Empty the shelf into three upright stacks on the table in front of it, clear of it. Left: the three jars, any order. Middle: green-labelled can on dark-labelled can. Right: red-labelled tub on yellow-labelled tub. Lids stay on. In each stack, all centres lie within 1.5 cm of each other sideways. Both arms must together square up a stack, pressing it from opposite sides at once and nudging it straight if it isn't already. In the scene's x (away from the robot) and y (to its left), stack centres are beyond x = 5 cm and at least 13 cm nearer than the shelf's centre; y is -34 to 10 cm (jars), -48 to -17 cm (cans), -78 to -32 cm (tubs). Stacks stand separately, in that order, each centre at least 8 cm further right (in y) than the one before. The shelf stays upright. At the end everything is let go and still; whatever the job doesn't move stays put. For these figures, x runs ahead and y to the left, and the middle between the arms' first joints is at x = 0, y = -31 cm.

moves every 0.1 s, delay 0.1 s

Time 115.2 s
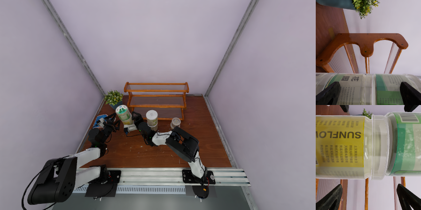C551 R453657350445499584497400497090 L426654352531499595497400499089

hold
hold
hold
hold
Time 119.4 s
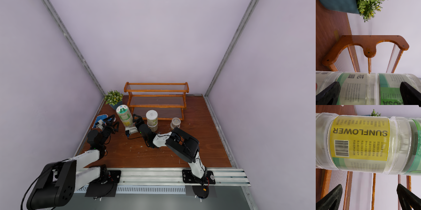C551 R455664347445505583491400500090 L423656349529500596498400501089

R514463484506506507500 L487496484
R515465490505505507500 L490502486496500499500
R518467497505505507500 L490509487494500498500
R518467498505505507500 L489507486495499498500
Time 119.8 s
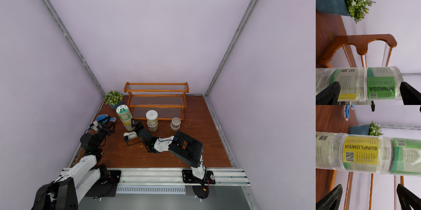C551 R455663337441506580490401500090 L420650342530496595499400496089

R515465498505504508500 L490505488496499498500
R513465499505504508500 L491507491495499498500
R514465501505504508500 L491509493494499497500
R514466502504504507500 L491508494495498497500
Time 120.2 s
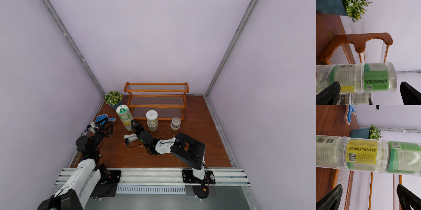C551 R455662333438506579490400500090 L419648339532495595499400495089

R514466502504504507500 L491506494496498498500
R513467502504504507500 L491504494496498498500
R513471504504504506500 L491505496496497497500
R514474507504505506500 L492506498496497497500
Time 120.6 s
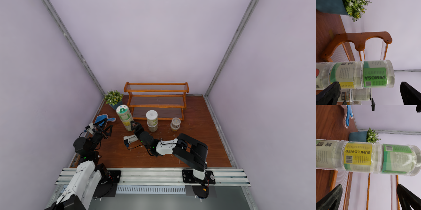C551 R455660330436505577491400499090 L419647337533495594499400495089

R514474510503506506500 L492507500496497497500
R514473511504507506500 L491507502496497497500
R514472511504507506500 L491506502496496497500
R514472511504507506500 L491506502497496497500
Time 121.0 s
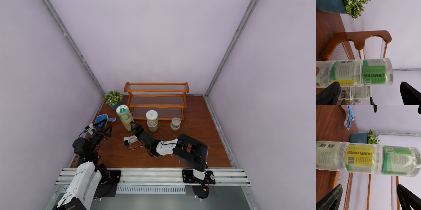C551 R455660329435505576491400499090 L419647336534495594499400495089

R515472511504507506500 L491505502497496498500
R514472511504507506500 L491504502497496498500
R514472511504507506500 L491504502497495498500
R514472511504507506500 L491504502498495498500
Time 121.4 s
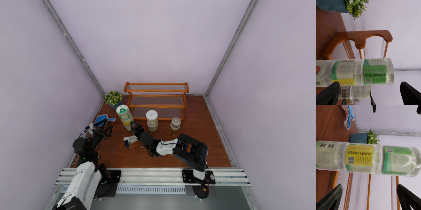C551 R455660329435505576491400499090 L419648336535496594499400496089

R515472511504507506500 L490503502498495498500
R514472511504507506500 L490503503498495498500
R513475510503507506500 L490502503498495498500
R513481511503506505500 L490502503498495498500
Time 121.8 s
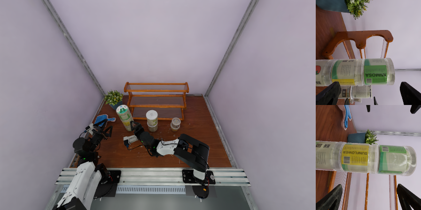C551 R455658329435503576493400498090 L419648336535496594499400496089

R512482511503506504500 L490502503498495498500
R512482511503506504500 L490502502498495498500
R512482511503506504500 L490502503498495498500
R512482511503506505500 L491502502499496498500
R512482511502506505500 L492501502499496498500
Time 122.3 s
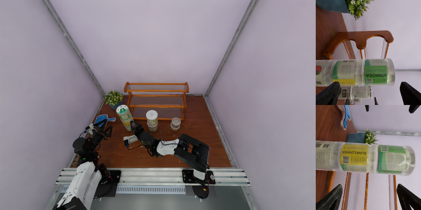C551 R455657329435503576493400498090 L419648336534496594499400497089

R510483508502506504500 L493501502499496499500
R510485508502506504500 L493501502499496499500
R510486508502505504500 L493501502499496499500
R509487508502505503500 L493501502499497499500
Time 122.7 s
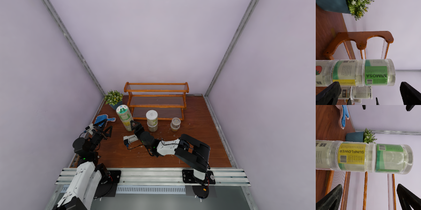C551 R455656330436502577493400498090 L418648336534497594498400497089

R509487508502505503500 L494501502499497499500
R509487507502504503500 L494501502499497499500
R509487507502505504500 L493501502499496499500
R509487507502504504500 L493501502499496499500
R509487507502504503500 L493501502499496499500
R509487507502504503500 L494501502499497499500
R508488507502504503500 L494501502499497499500
R508488507502504503500 L494501502499497499500
R508488507502504503500 L493501502499497499500
R508488507502504503500 L493501502499496499500
R508488507502504503500 L494500502499497499500
R508489507501504503500 L495500501500497499500
R507491505501503503500 L495500501500497499500
R504495503 L495500501500497499500
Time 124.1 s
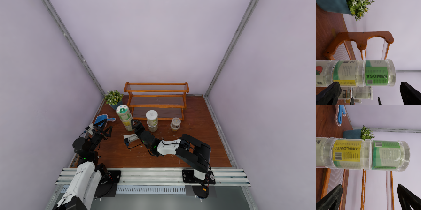C551 R457654331438500579496400496090 L418648336534497594498400497089

R502499501 L495500501500497499500
L495500502500497499500
R502501501 L495500501
L496500501
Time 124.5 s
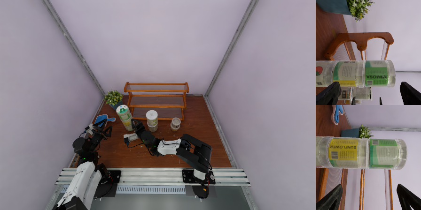C551 R457653331438499579496400496090 L418648336532497595498400497089

L497500501
L497500501
L497500501
L497500501
L497499500
L497499500
L498499500
L498499500
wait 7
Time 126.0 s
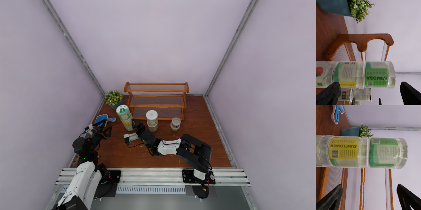C551 R458653331439499579497400496090 L417648336531497595497400498090

hold
hold
hold
hold
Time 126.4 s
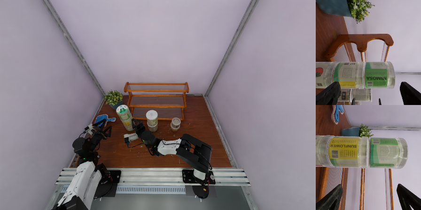C551 R458653331439499579497400496090 L417648336531497595497400498090

done
